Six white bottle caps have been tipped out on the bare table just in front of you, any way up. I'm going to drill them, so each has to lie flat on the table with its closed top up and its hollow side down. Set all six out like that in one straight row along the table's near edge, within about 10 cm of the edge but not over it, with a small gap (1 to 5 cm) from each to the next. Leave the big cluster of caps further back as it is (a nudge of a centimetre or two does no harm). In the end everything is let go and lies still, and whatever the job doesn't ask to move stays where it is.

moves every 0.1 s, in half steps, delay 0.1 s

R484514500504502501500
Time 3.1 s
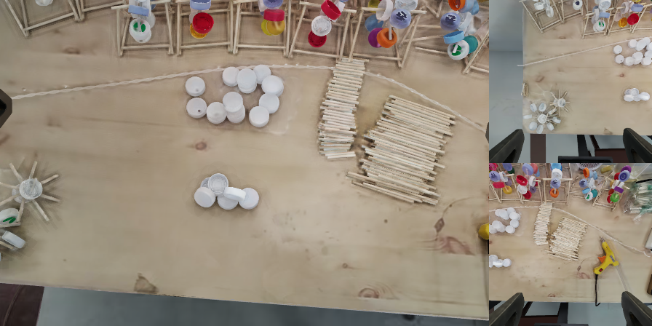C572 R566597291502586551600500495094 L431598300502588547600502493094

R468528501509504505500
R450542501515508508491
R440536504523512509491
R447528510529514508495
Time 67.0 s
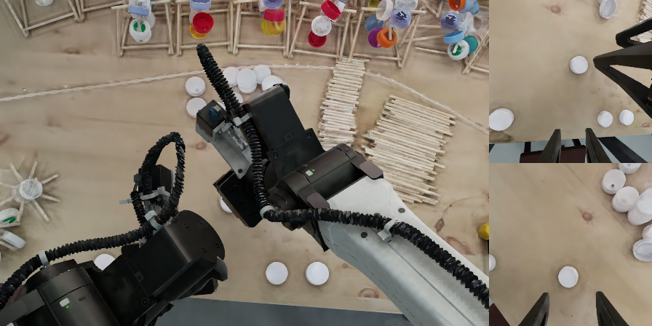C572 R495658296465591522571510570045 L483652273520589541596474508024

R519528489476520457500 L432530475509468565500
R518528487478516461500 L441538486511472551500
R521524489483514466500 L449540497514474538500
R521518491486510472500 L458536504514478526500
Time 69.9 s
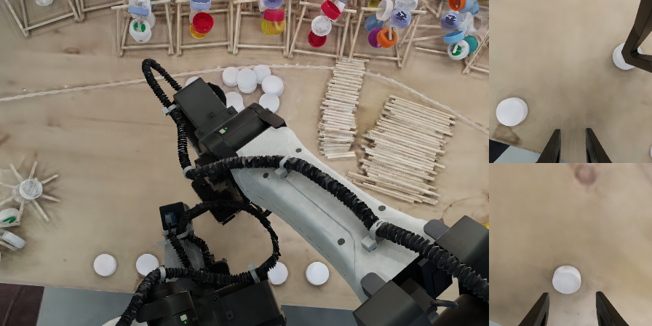C572 R495668294494600505579501561045 L481667270492587549598496522024

R506498501 L481504497499498508500
R504498501 L481504497499498508500
R506498501 L481504497499498508500
R504498501 L483504494499498508500
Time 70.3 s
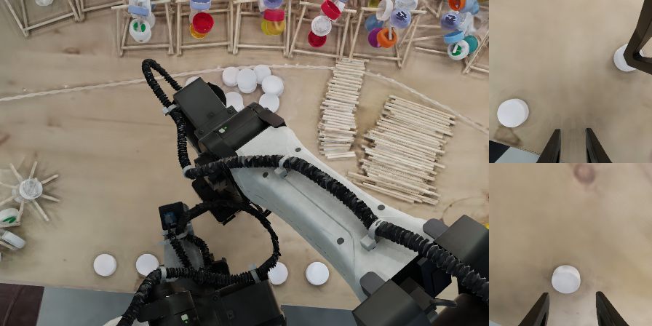C572 R495668294495600505579501561045 L481667270492587549597496522024

R504498499 L483504494497498508500
R504498501 L483504494497498508500
R504498501 L483504494497498508500
R504498501 L483506494497498508500
R504498501 L483506494497498508500
R500508498497498496500 L483492494497500508500
R493518495495498495500 L483478494497500508500
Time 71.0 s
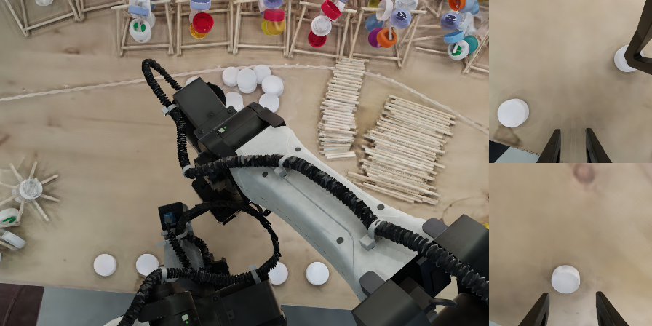C572 R495668294495600505579501561045 L481667270492586550597497523023

R491528493493496495500 L465464509497500508500
R491532491493496495500 L453448523
R495526495495498497500 L441442541500500502507
R496518501498500498500 L430448544498504502507
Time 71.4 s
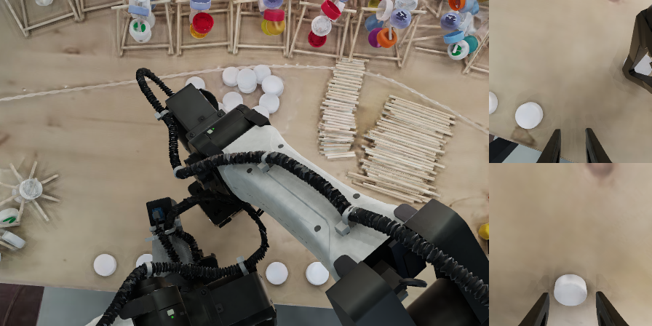C572 R494673292499600500578501562045 L475662273489586550597497526026

R497508505 L444466530497508507505
R495504505500500500500 L443474524493512507506
R495502505 L439482525489514510505
R497502505 L446486520489512508500
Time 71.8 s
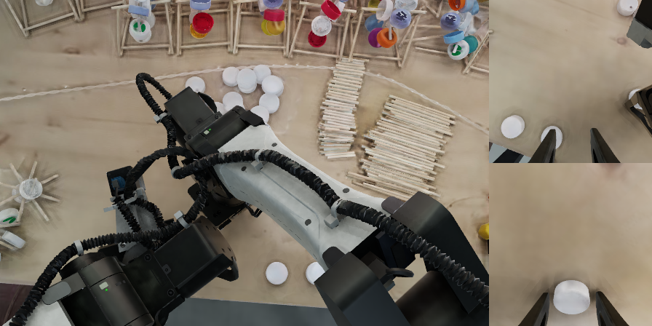C572 R494674293499600500578501562045 L465656281488585551596497529035

L447484522491514505505
L449482523490516503505
L456482520492514501500
R498502500500500500478 L461478524494516499500
